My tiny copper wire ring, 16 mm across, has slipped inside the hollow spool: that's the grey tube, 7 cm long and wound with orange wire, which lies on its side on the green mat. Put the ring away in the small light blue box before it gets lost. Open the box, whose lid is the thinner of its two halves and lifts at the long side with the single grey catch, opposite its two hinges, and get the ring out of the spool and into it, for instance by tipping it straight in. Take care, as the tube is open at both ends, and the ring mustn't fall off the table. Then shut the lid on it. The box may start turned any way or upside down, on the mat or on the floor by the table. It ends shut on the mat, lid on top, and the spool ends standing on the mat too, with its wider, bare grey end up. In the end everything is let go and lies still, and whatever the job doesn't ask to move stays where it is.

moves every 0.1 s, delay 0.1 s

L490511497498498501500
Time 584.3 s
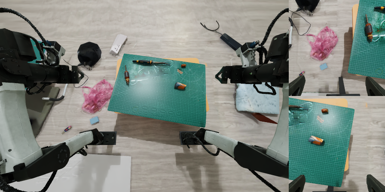C571 R594604306499589545600500502094 L418601303501589546600499500094

L480522494497497501500
L471530491496496502500
L470527490498497503500
L473522490501498503500
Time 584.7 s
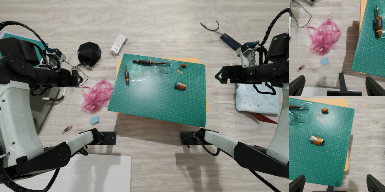C571 R594604306499589545600500502094 L412610301499593538600499506094

L473521490501499504500
L481513493502500503500
L483515493502501503500
L482518491502501503500
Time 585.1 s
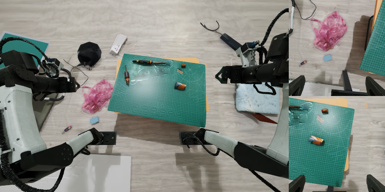C571 R594604306499589545600500502094 L404619297495594534599501511094

L478525486500499502500
L484515491
L486515491502500502500
L486518488502500502500
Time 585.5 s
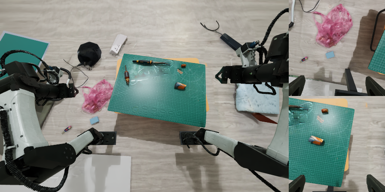C571 R594604306499589545600500502094 L398628292494595530599502514094

L484527481500499501500
L484528479500499501500
L486527480500500501500
L487526480501500502500
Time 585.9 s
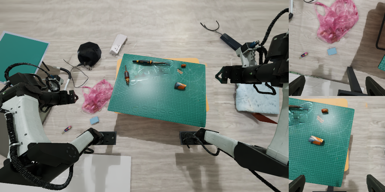C571 R594604306499589545600500502094 L392639284493597524598502519094

L492515488
L492516487502501501500
L491519485501500501500
L490527479500499500500
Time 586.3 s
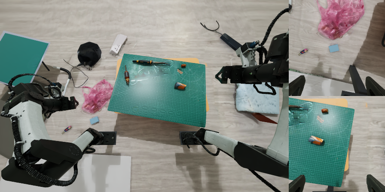C571 R594604306499589545600500502094 L389646279493597522598503521094

L489531480499499500500
L486532485500499500500
L486529490500499501500
L485534496499499500500
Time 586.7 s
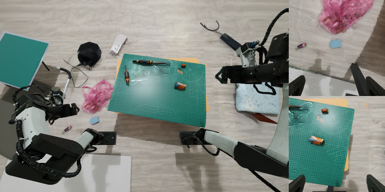C571 R594604306499589545600500502094 L386658271493598518596502526094

L484537501498499499500
L481540503497498499500
L484529503
L485529504498498501500
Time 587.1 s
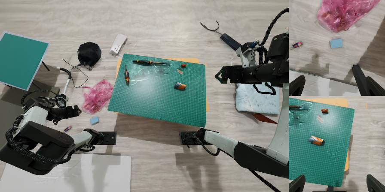C571 R594604306499589545600500502094 L382671271497599515596499528094

L486532505498497501500
L487542505497496499500
L492532502497496499500
L494531502498496500500
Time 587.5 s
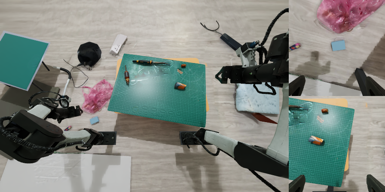C571 R594604306499589545600500502094 L379682273498599512596498529094

L494532503498495501500
L497543501496494499500
L499533500496495499500
L501532499497495500500
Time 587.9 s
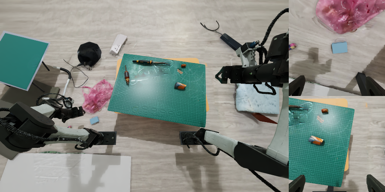C571 R594604306499589545600500502094 L378693273499600508594498533094

L501533499497495501500
L505543497495495499500
L505533496496496499500
L507531494497496500500
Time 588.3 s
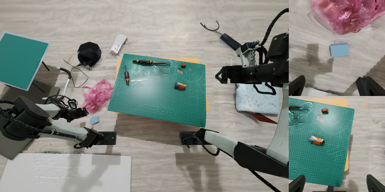C571 R594604306499589545600500502094 L379704273500600505593498536094

L508531493497495501500
L514540489495495499500
L513532490495496499500
L512529490496496500500
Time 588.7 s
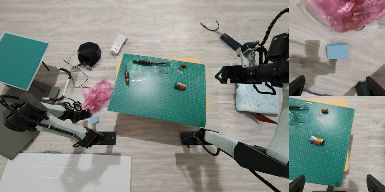C571 R594604306499589545600500502094 L382713271500600503592499538094

L509526492497496501500
L511528491497496500500
L513526489496496499500
L510520491497496500500
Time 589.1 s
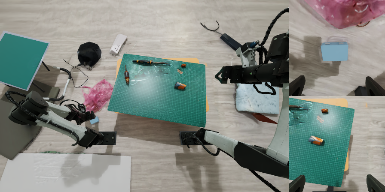C571 R594604306499589545600500502094 L385722268500600500591500541094

L507517494498497500500
L505515496498498500500
L505513496
L504512497
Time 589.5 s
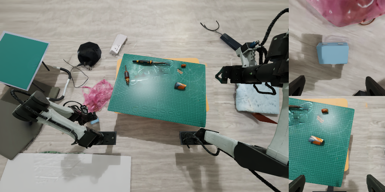C571 R594604306499589545600500502094 L386727267500600500591500542094

L502511498
L502512498
L501511499
L501508499
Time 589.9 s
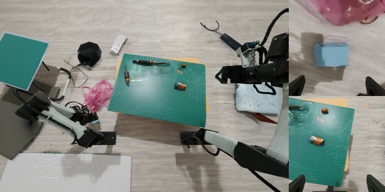C571 R594604306499589545600500502094 L387729267500600500591501542094

L501505499
L501503499
L502503498497499499500
L503502497497499498500
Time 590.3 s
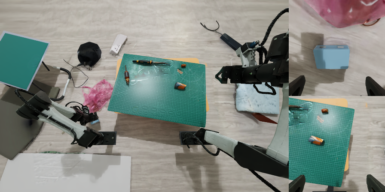C571 R594604306499589545600500502094 L386730268499600500591501542094

L504502496497499498500
L505502495497499498500
L506502494497499497500
L506502495497499497500
L506502495497499497500
L506502495497499497500
L506502494497499497500
L506502494497499497500
L507502494497500497500
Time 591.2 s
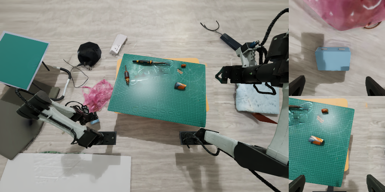C571 R594604306499589545600500502094 L385731268498600500590502543094

L507502494497500497500
L507502494497500497500
L506502494497500497500
L506501495497500498500
L505501495498500498500
L505501495
L505501495
L505500495
L505501495
L505500496
L505501495
L501510497
L497519498498499498500
L496518499
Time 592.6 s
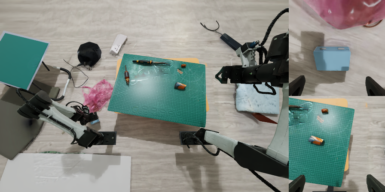C571 R594604306499589545600500502094 L386733268500600498590501543094

L495517500
L494515500
L494515500
L495514500
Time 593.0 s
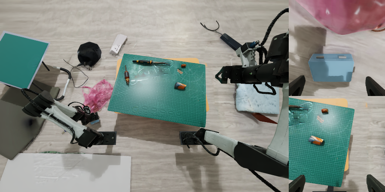C571 R594604306499589545600500502094 L385738269501600497590500543094

L495511499
L495510500
L495510499
L495510499
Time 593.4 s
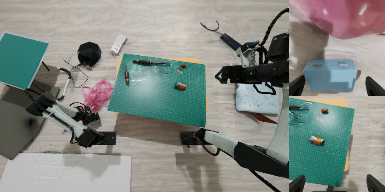C571 R594604306499589545600500502094 L385742269501600497590500543094

L495510499
L496508499
L496505499
L496502499
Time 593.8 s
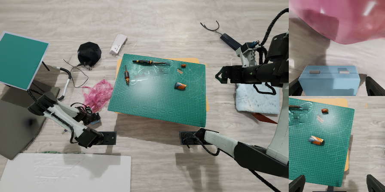C571 R594604306499589545600500502094 L385745269501600497590500543094

L495501499
L496501499
L496501498
L497501498
L497501498
L497501498
L497501498
L497501498
L497501498
L498501499
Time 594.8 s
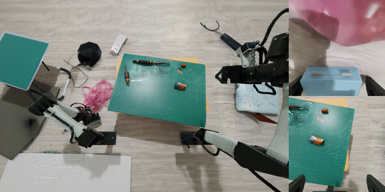C571 R594604306499589545600500502094 L384745268501600498590500544094

hold
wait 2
L499500500500500500495
L499500500500500500495
L500500500500500500493
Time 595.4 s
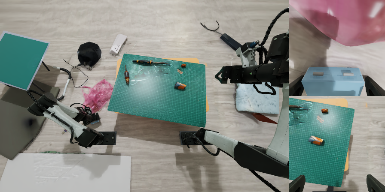C571 R594604306499589545600500502094 L384745269500600498590501544090

L501500499500500500493
L501500499500500500493
L501500499500500500493
L501500499500500500493
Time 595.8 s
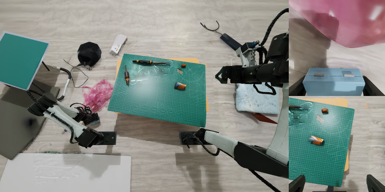C571 R594604306499589545600500502094 L383745269500600498590501544080

L502500499500500500493
L502500498500500499493
L502500498500500499493
L502500498499500499493
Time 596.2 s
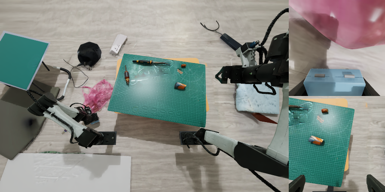C571 R594604306499589545600500502094 L383745269500600498590501544071

L503500498499500499495
L503500498499500499495
L505487496499500499506
L507474495
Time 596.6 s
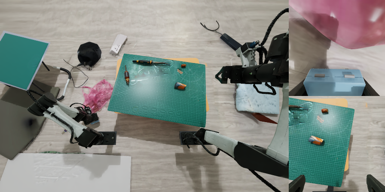C571 R594604306499589545600500502094 L383745269500600498590501544071

L502459499500503500500
L495446504500506500500
L483437514501511501500
L479433517500515499500
